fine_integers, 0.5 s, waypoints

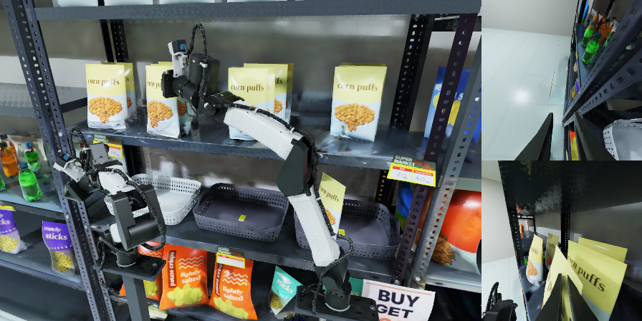R 201 221 561, 59 78 20, 80 -61 1, 8. L 63 543 199, -1 89 -45, 100 5 8, 30. Camera -597 -207 675, 89 23 -40, 25 -97 0
20114,22140,56110,-14657,-7348,-18107,753,6315,54273,19872,-14719,-16352,-9989,3016

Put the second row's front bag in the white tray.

19944,22071,56101,-14902,-7362,-18089,0,6327,54268,19861,-14650,-16348,-9913,2998
